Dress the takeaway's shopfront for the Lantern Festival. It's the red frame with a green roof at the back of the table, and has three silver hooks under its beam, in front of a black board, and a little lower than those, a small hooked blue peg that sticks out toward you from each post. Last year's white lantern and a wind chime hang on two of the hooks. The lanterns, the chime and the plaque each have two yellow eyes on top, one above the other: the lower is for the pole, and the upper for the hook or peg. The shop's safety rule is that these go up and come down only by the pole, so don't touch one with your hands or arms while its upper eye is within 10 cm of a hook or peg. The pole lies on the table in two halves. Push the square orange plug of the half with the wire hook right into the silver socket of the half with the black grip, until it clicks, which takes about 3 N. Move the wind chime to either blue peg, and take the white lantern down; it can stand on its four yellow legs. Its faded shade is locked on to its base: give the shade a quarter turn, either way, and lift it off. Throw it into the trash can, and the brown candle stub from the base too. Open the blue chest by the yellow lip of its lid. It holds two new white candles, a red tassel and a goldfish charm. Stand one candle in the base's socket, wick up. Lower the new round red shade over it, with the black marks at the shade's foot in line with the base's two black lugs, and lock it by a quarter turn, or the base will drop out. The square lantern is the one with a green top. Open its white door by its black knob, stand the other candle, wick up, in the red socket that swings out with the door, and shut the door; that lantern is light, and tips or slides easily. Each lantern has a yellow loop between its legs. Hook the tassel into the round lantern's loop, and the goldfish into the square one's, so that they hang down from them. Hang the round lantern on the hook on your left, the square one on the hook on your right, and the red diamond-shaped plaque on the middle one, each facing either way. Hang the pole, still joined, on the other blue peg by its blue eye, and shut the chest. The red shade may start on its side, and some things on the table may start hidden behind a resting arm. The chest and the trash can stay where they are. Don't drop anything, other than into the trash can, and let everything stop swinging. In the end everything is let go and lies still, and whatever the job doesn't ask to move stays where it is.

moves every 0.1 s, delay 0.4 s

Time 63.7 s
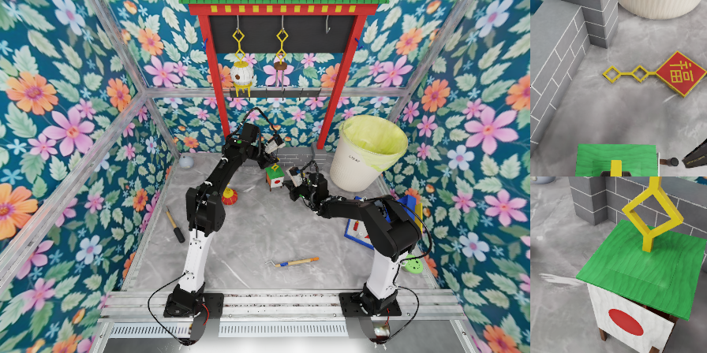C551 R524672381434534567571499571000 L514650394573562529535502406005

R503495494 L498501498
R502497495 L498501498
R502498495 L498501498
R502498495 L498501498
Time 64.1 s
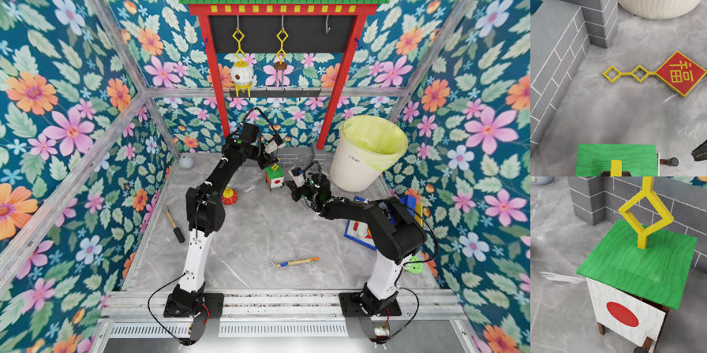C551 R526670380434533568571498570000 L514650394573562529535502406005

R502498496 L498501498
R501498498 L498502498
L498501498
R500502499 L498501498
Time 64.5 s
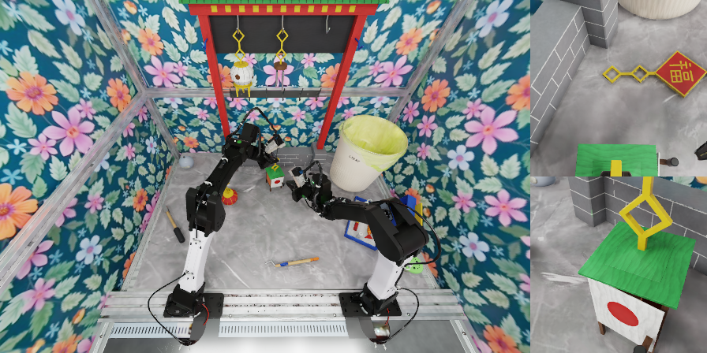C551 R526670379434533568571498570000 L514650394573562529535502406005

R500502499 L498501498
L498501498
L498501498
L498501498
